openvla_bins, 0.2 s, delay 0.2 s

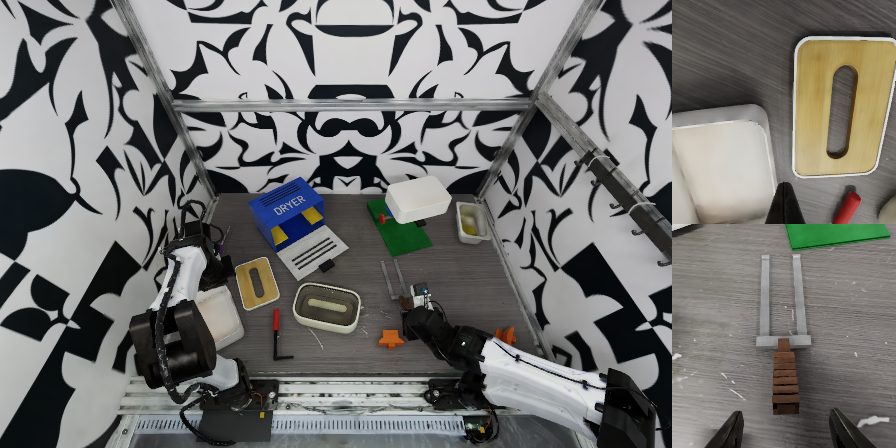R 226 261 836, -11 -12 99, 99 -12 10, 60. L -335 173 858, 0 48 88, 91 -37 20, 0. Camera 894, 0 -62 -78

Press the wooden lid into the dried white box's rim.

128 128 128 128 128 128 161 142 127 144 122 130 132 0
